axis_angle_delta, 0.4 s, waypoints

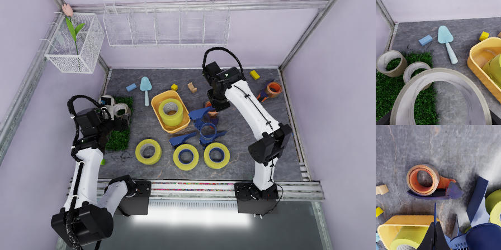R 371 -109 180, 16 -2 -99, -92 -36 -14, 3. L 323 347 177, 78 -7 -62, -8 -100 1, 87. Camera 0 0 851, 38 3 -93, 2 -100 -3

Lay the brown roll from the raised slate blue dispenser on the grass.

right position: 0.0 0.0 0.0; rotation: 0.43 0.46 0.77 0.7; gripper: 0.0
left position: 1.3 5.0 -2.0; rotation: 0.08 0.04 1.00 3.1; gripper: 4.6
